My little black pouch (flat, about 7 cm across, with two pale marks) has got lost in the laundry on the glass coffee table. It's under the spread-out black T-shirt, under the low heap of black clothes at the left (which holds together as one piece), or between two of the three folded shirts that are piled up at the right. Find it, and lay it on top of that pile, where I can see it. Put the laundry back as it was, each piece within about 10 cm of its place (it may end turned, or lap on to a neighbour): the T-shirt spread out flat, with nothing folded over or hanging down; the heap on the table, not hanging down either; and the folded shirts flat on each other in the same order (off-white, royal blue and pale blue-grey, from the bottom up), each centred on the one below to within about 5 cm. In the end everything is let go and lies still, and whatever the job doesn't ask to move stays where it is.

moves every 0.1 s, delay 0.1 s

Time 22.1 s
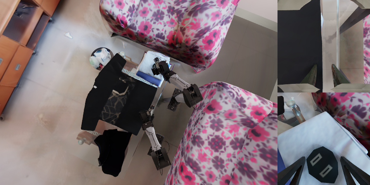C585 R538779333468578554586500551088 L523792226518591537592498460039

R498483498 L496484501
R500465496 L497467502
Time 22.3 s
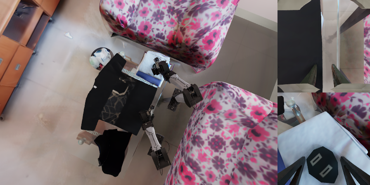C585 R539779332469579553586500551088 L522792225518592535592498460039

R499449497 L497453506503500501500
R501431494506499504500 L498437507507500502500
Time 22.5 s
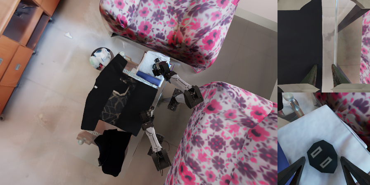C585 R541779328472583548586500551088 L523789223518593531592495461039

R501414495511499507500 L499428505509500502500
R502412494512499508500 L501432501509500502500
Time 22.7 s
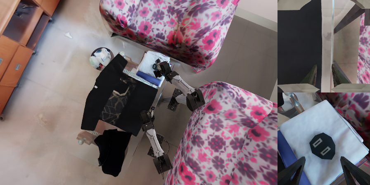C585 R544771323473585545586500551088 L523778221518594530592495461039

R502419493512499508500 L502438500509500502500
R500434496510499507500 L502452499507500501500
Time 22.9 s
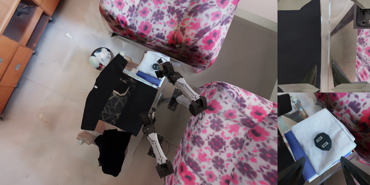C585 R546761321472584547586500551088 L524769220517593532592496461039

R499444498510499506500 L502460500506500501500
R496456503509499506500 L500472504506500501500
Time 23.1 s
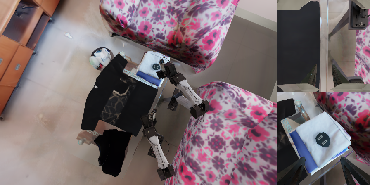C585 R547756319472583548586500551088 L524764219517593532592496461039

R494463506509499506500 L499479506506500501500
R494468507508499505500 L499484506506500500500
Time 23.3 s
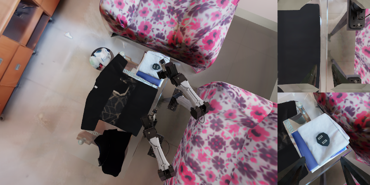C585 R547754319471583548586500551088 L524763219517593533592497461039

R494470506508499505500 L500485505506500500500
R494470507508499505500 L500485505506501500500
